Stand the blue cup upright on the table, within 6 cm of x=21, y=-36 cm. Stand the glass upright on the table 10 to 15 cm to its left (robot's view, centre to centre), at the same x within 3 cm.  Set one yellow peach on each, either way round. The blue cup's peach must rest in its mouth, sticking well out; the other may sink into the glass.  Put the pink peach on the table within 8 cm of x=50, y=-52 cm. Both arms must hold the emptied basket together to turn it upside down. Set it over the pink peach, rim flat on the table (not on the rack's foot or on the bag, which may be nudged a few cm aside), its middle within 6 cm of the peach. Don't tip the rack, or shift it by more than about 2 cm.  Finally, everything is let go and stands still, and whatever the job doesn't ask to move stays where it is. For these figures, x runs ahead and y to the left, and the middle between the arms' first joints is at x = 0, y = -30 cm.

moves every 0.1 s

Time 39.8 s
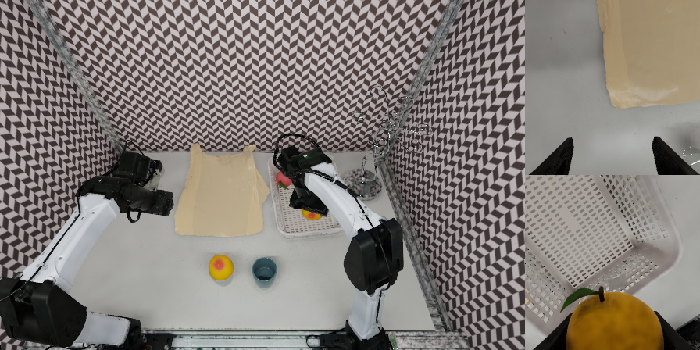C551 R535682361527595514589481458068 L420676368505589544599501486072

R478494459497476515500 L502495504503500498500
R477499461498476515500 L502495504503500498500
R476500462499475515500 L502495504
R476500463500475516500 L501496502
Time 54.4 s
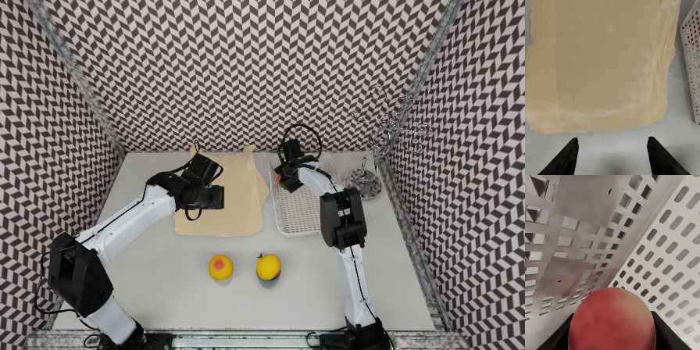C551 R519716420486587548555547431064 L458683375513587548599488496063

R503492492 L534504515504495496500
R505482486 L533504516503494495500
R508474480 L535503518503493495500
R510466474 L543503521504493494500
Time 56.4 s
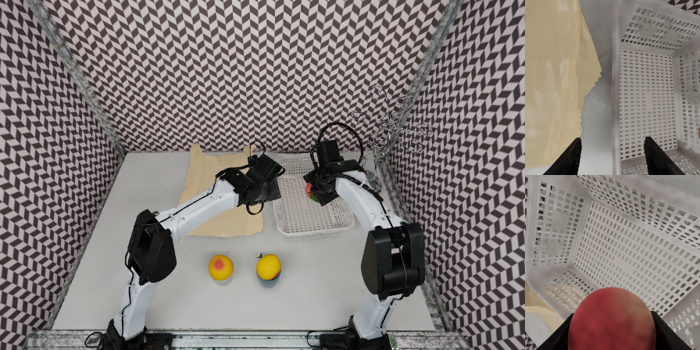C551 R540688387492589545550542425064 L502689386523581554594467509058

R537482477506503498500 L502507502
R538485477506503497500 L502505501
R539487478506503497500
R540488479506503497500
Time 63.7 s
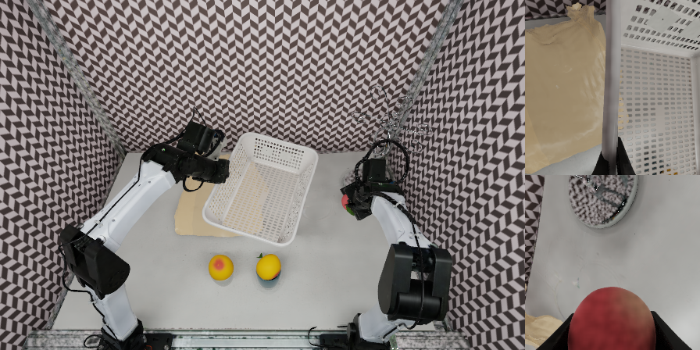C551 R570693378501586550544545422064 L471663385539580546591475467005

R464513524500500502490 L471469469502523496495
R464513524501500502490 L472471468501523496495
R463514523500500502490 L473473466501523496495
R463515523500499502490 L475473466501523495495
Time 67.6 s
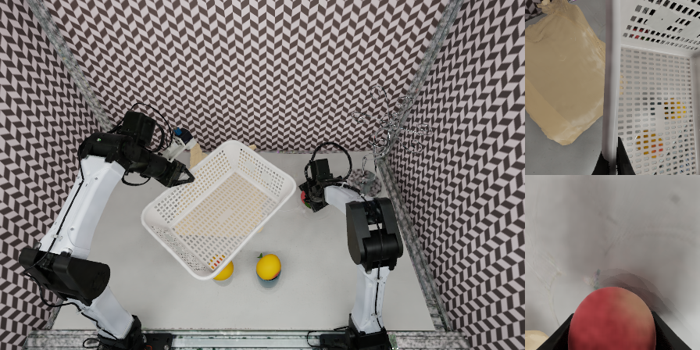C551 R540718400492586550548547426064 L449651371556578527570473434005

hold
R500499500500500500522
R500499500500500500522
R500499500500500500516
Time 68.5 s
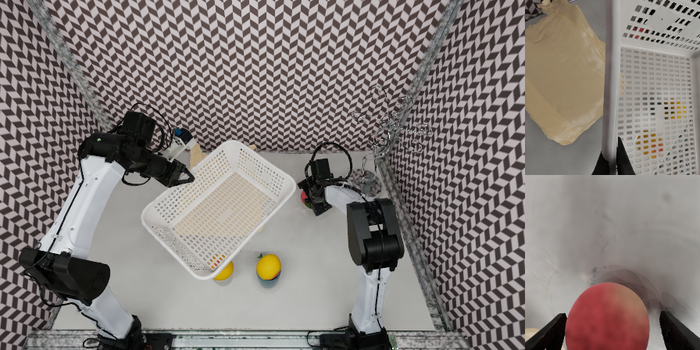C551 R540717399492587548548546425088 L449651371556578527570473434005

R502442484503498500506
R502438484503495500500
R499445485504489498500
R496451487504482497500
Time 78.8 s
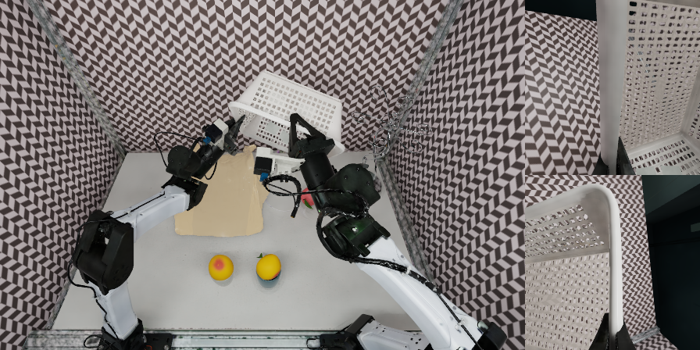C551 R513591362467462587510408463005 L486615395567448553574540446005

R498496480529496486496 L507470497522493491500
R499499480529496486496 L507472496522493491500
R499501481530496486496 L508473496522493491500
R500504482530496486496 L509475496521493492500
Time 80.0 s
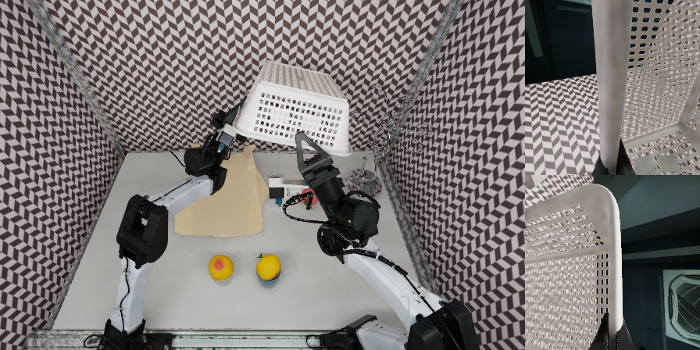C551 R516596355453430554500439421005 L489604396553420529585547476005

R502506496511501494496 L511496499503498497500
R502504497507502495496 L511498500
R501502498504502496496 L510499500
R501501499503502496496 L511500501
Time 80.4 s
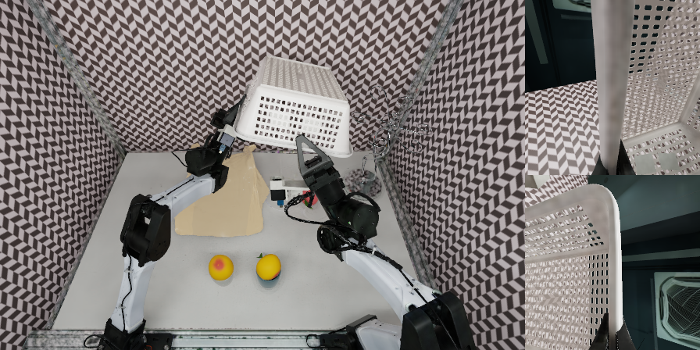C551 R516597354451427548500445416005 L489603395551418526586547480005

R502502500502502496496 L511502502497501499500
R502502501502503497496 L511502502497501500500
R501502501501502497496 L511503503497501500500
R500502501501502498496 L509503502497501500500
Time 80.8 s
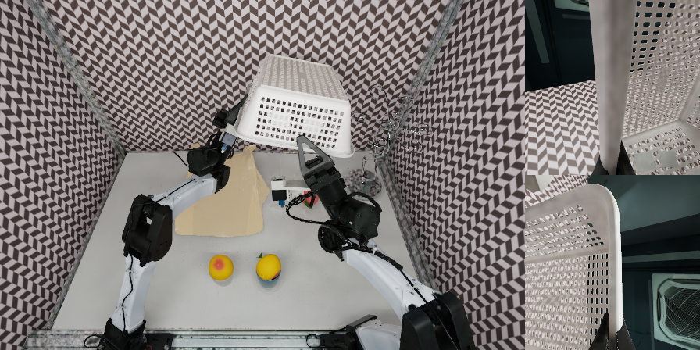C551 R516597354450427547498447415005 L490602396550417526587546480005

R500502501 L507502501
L505502500
L504501499
L503501498
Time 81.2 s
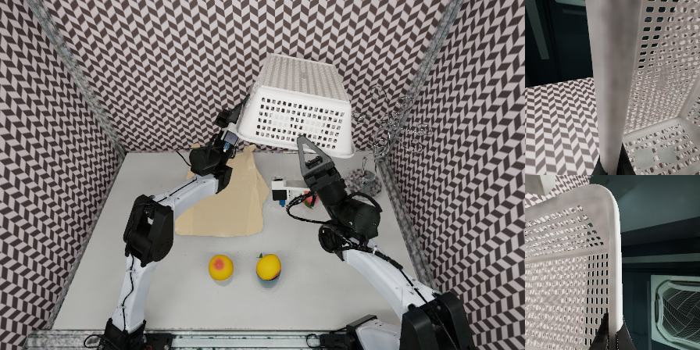C551 R516597354450428547495448415005 L491603397549418529587545479005

L502501498
L502501498
L502501498
L502501498
L502501498
L502501498
L502501498
L502501498
L502501498
L501501498501500501540
L501501498501500501540
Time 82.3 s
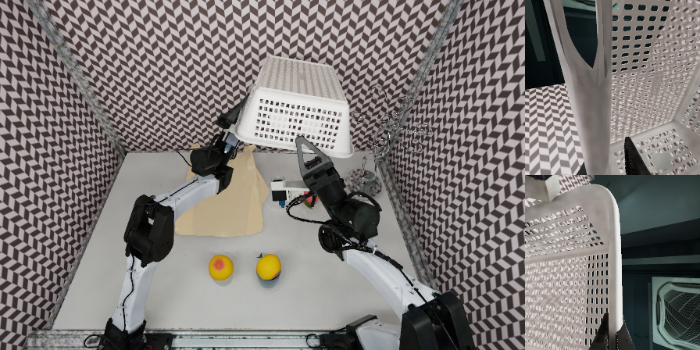C551 R516598355448429548496446416005 L494603394552418525585547476033

R502498499 L497500502500498500523
R503496498 L486499513497495498500
R503496498 L483504512495493499500
R502496497 L482509510492492499500
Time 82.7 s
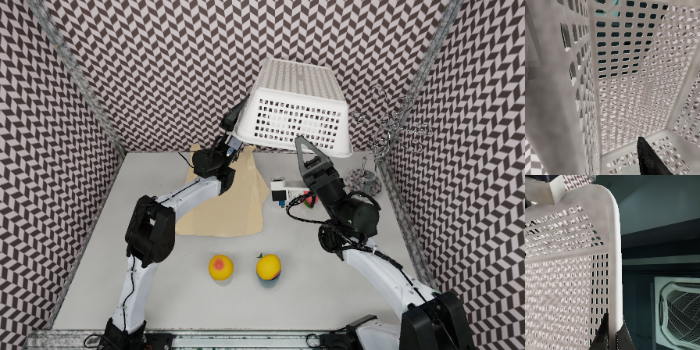C551 R516598355448430548496445416005 L495604393553419523584548475045

R504500501500500501496 L477519504486490500500
R506499501500500501496 L470520497482488500500
R510503508496498501496 L462516490480489498506
R513508516492497501496 L457512488480490495506
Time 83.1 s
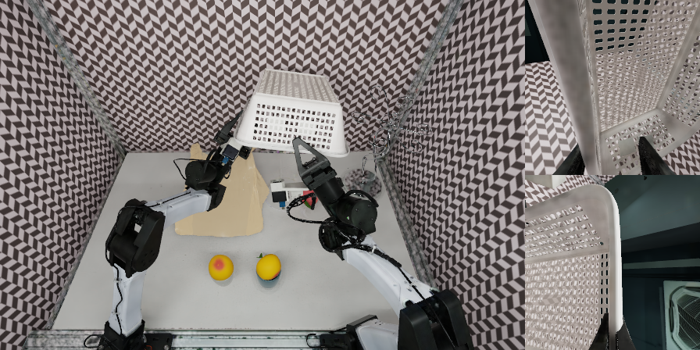C551 R516603359445435553496439421005 L489617392556429543583548471049

R512509516492498501496 L462502492486491493500
R509516522489496500496 L460502494485492490500
R508518524487495499496 L457507495483493489500
R508515521489496499496 L459509496483493490500
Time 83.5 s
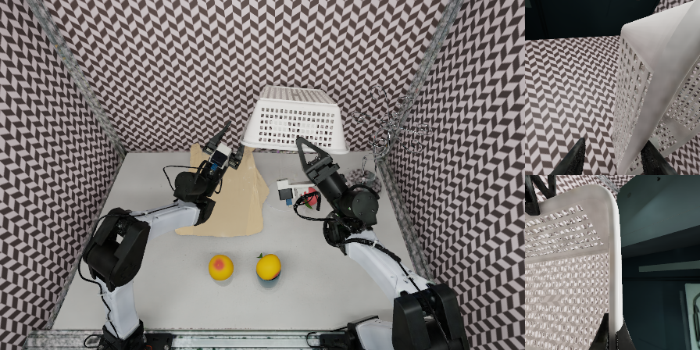C551 R518611367441444559498428430005 L483623389553437557585540466050

R509515524487496499496 L457507494483494489505
R511515528487497499496 L451502491484493487500
R513512528488499499496 L450495490487492486500
R516515533487501499496 L444491490488490484500
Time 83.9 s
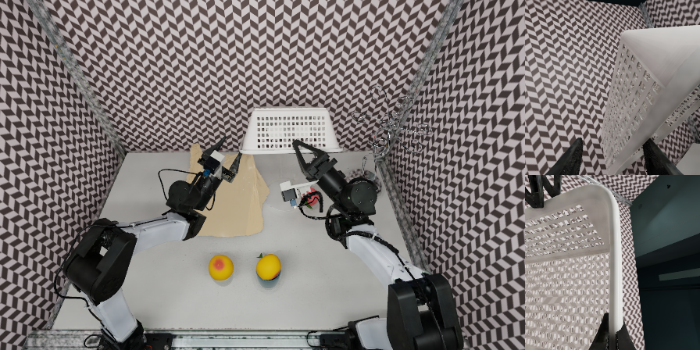C551 R517618372433456559503418442005 L478634387555452569584532455055

R521517537486503499496 L438488490488488483500
R523516537488505499496 L438484491491487483500
R526520538488506499496 L436484491491487483500
R517517529490501499496 L449500491487491486500
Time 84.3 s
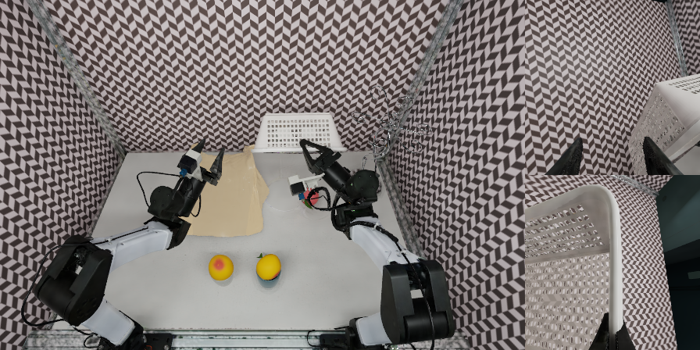C551 R523630384434470569499409459005 L464631383544454577590517459056

R512506521495499500496 L459516494484493490500
R513505518498498501496 L461520496482493492508
R519507518500500501496 L462520496482492494508
R520508518501501501496 L462519495483492495505
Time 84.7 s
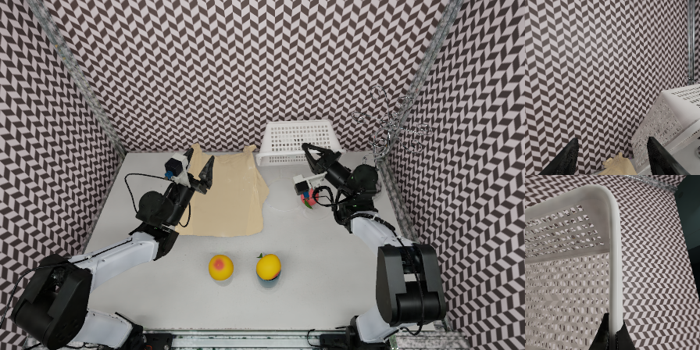C551 R527641391432479570499404471005 L456637381540467585591505459063

R521509517503501502496 L462521496483490498510
R521507516505501502496 L461524497482488500510
R519501513507501501496 L465525498483488502505
R518499509508501501496 L463528498481487503510
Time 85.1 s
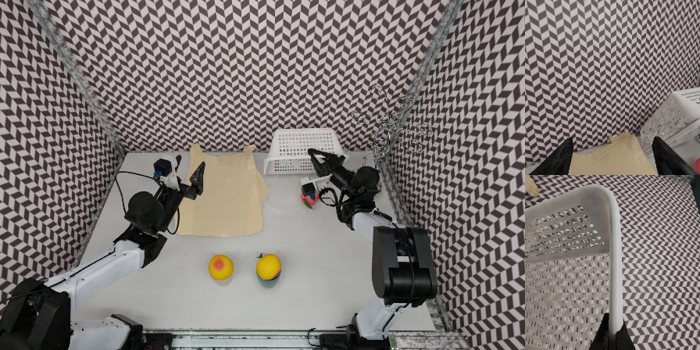C551 R533651397433483572499403476005 L448642380535481592593499464075

R515495505509501501496 L462530498480487504510
R513497504507501501496 L464527498483488504505
R512499503506501501496 L467524497485488504509
R511500503505501501496 L471520497487489503509
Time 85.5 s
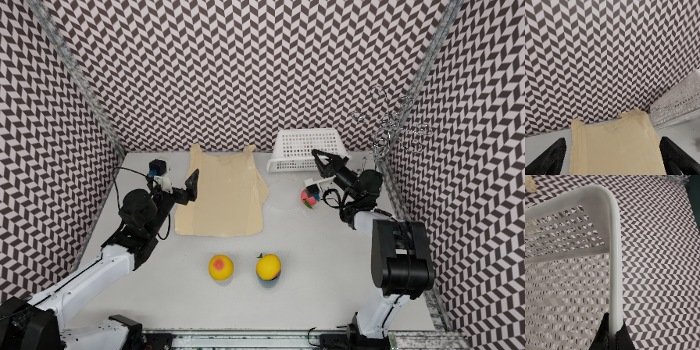C551 R536653397432480570500404473005 L441650380529500596596498471088

R510501502504502501496 L473516497489490503505
R509502502503502501496 L474508497492490502500
R509502502502502501496 L476502498495491502500
R509503502502503501496 L479495498498492501500
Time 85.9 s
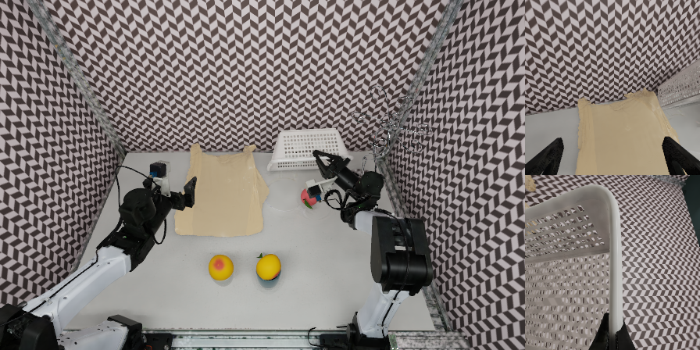C551 R537654397431479569500404471005 L437658380525513596597499475091

R509504502501503501496 L480491499500492501500
R508505502501503501496 L480489499501492500500
R509506503501503501496 L480488499501492500500
R509506503500503501496 L480487499501492500500
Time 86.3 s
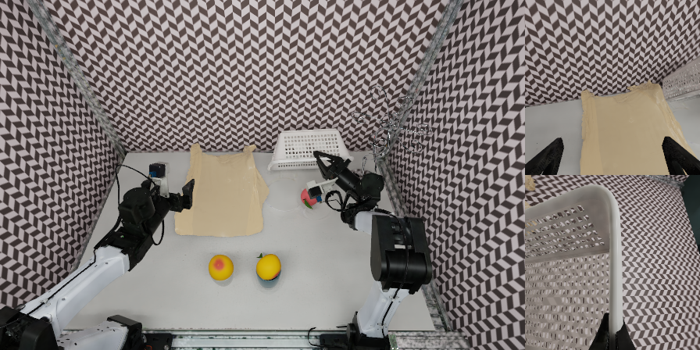C551 R537654397431478569500405469005 L435660379523519595597499477091

R508505503500503501496 L483485499503493500500
R507504503499503501496 L484483499505493500500
R507504503499503501496 L486482500505494500500
R507504503499503501496 L486482500506494500500
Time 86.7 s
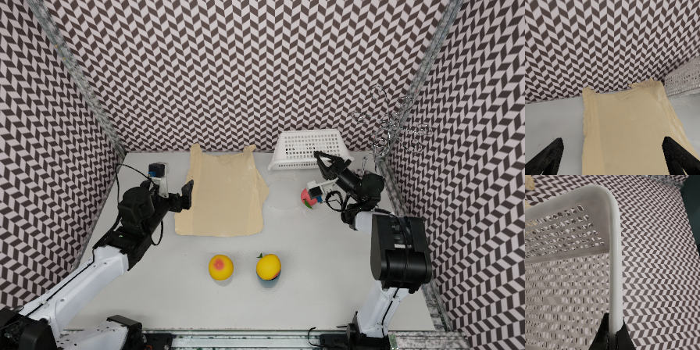C551 R538654397431477569500405469005 L435661379522521595597499478091

R507504503499503501496 L486481500506494500500
R506504503499503501496 L486481500506494500500
R505504503 L488482500506495500500
R504504503 L493487501504496500500
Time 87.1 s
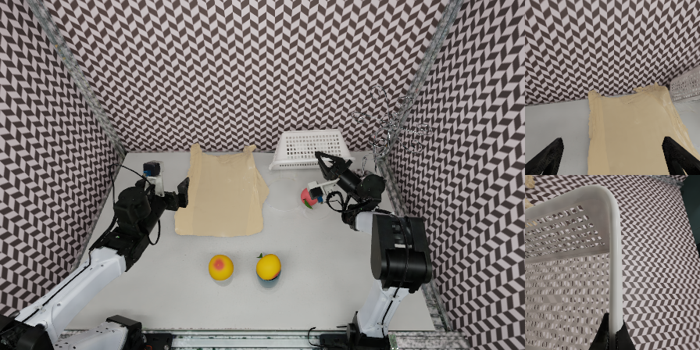C551 R539655397432477569500405468005 L432658379518518597598499482091

R503503504 L497493501503498500500
R503503503 L499496501
R502503503
R501503502
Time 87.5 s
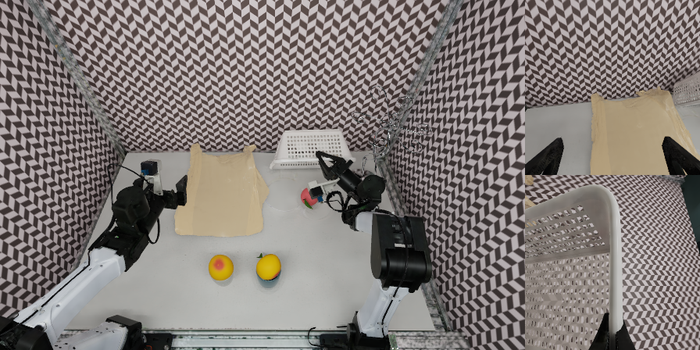C551 R539655398433477570500405468005 L431656379516516597599499483091

R500502501
R500502501
R500502501 L501502500
R500502501 L501502500
R500502501 L501502500
R500502501 L501502500
R500502501 L501503500
R500502501 L500502500
L500502500
R500502501 L500503500
R500501499499500500514 L500503500
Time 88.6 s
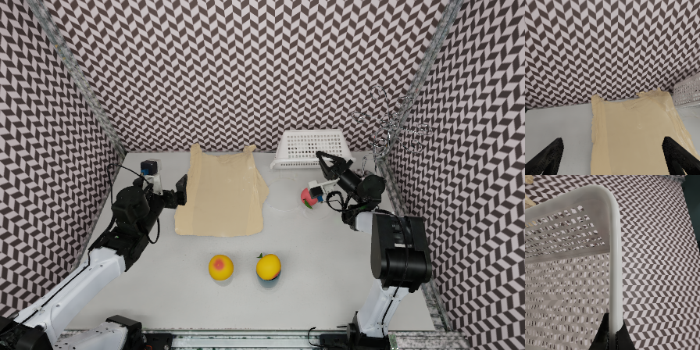C551 R539655398433477571500405469005 L431655379517515597599500483091

R500501497 L500502500
R500500491497500500514 L500502500
R498497484497499500500 L500502500
R497496477494498500516 L500502500
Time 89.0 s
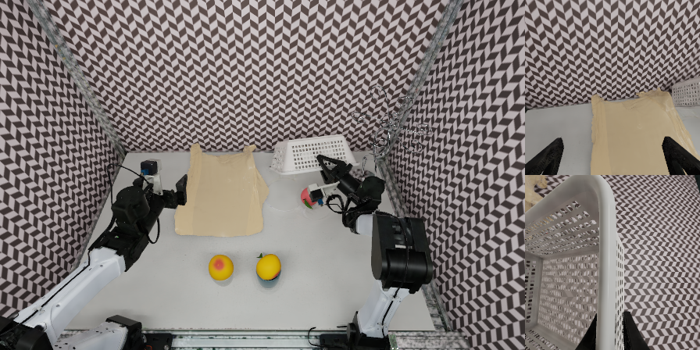C551 R541661397434484574500402479023 L431655379517515597599500483091

R496490471493498500515 L500502500
R496490467491498499523 L500502500
R495494466489497499516 L500502500
R495504466487497499525 L500502500
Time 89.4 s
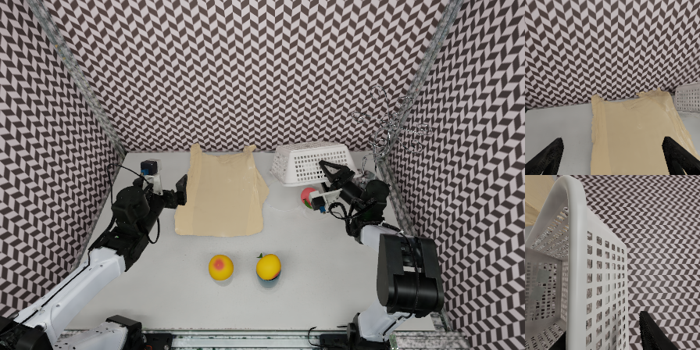C551 R541663389436495576500400493054 L431655379517515597599500483091

R495513465485496500517 L500502500
R495521464485496500523 L500502500
R495524464486495500514 L500502500
R494524466490495500516 L500502500
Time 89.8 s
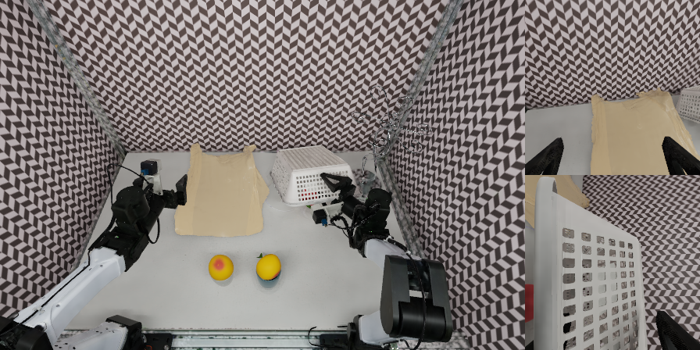C551 R542672381437509577501401512081 L431655379517515597599500483091

R493523468494494500509 L500502500
R493523471497494501510 L500502500
R493521474499494501505
R493517478502494501500
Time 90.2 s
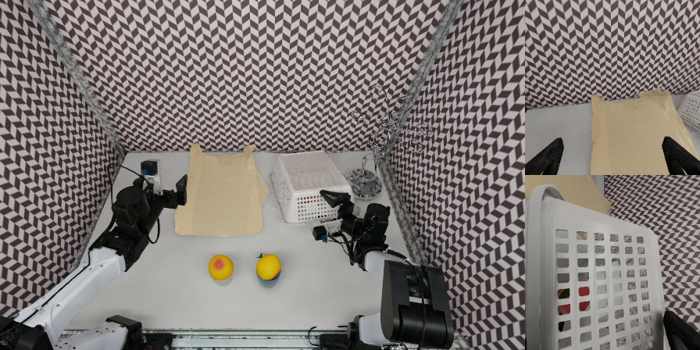C551 R542687371437520575501404527094 L431656379517515597599500483091

R493519481503494501500
R493522484503494501500
R494522486504494501500
R494515489507494501500
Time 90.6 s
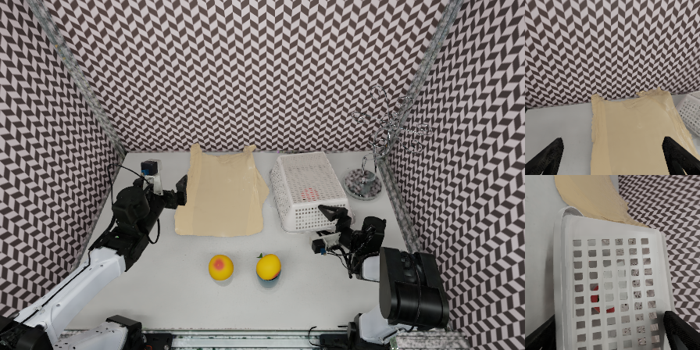C551 R542701366437526573502406535095 L431656379517515597599500483091

R494508492509494501500
R494503494510494500500
R494500495511494500500
R494496495508494500500
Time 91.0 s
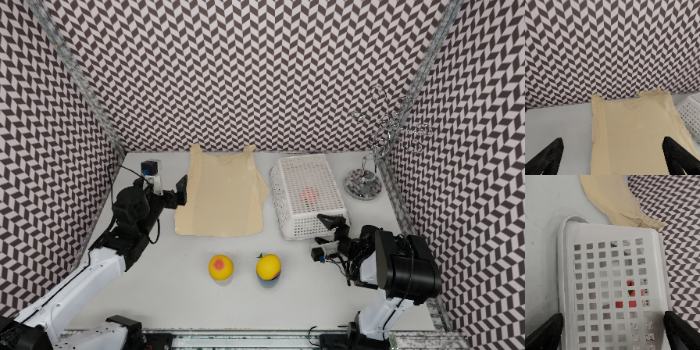C551 R543710364437528573502407537095 L431656379517515597599500483091

R494495494505494501500
R493493491498494501500
R492495488491494502500
R492497485485495502500
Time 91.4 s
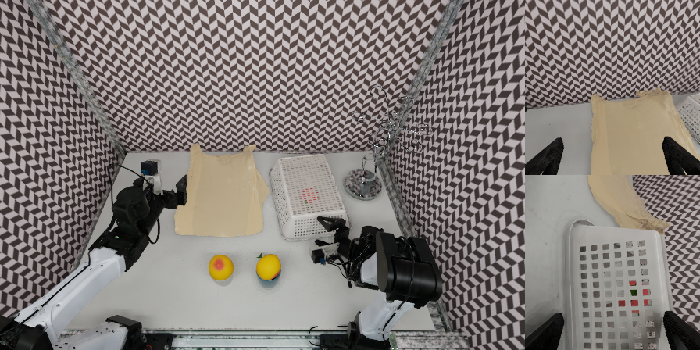C551 R543711362437533570500409542094 L431656379517515597599500483091

R493498486483495503500
R495498486483495503500
R497499484483496503500
R501490481487497503500
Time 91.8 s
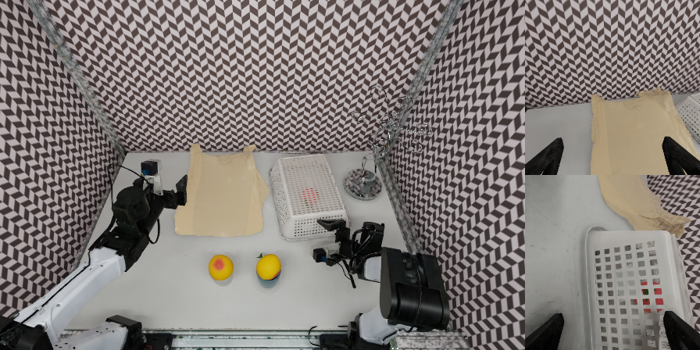C551 R543713358436544563501419558094 L431656379517515597599500483091

R504481480492497503500
R506472483496501502500
R505467487498503503500
R503463493498507503500
